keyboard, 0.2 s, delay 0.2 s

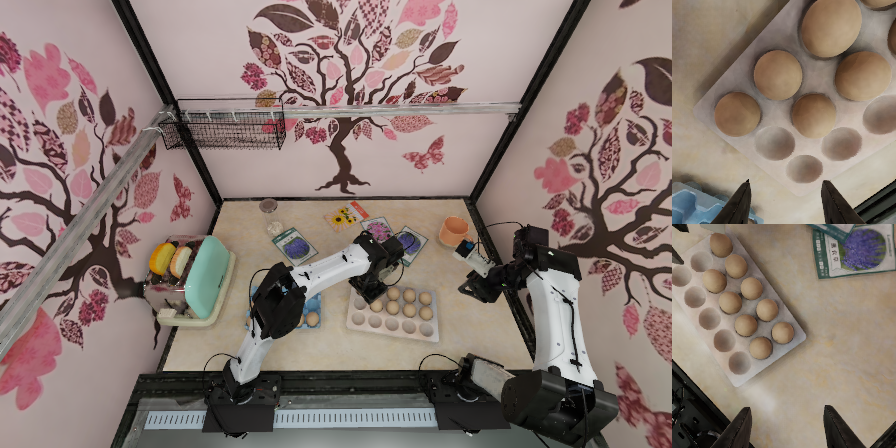R 347 667 345, -34 88 33, 70 1 71, 49. L 86 784 370, 3 100 3, 61 0 -79, 50. Camera 888, -1 77 64, 100 1 0

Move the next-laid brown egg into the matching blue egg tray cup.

R> x1 L> d6 f4 x1
